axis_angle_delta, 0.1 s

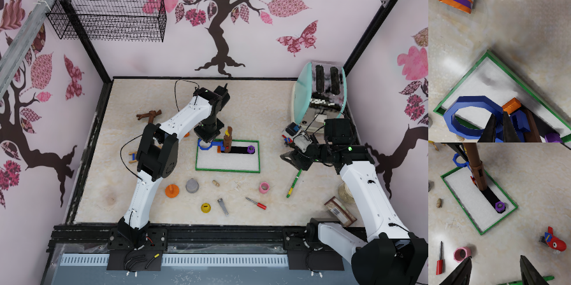R 259 -213 179, 42 52 -74, 77 -63 0, 55. L 371 56 68, -2 -2 -100, 66 -75 0, 8. Camera -120 42 918, 49 0 -87, 0 -100 0

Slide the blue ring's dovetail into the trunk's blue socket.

right gripper: 5.6
left position: 0.5 0.0 0.2; rotation: 0.43 -0.86 0.29 1.2; gripper: 0.0
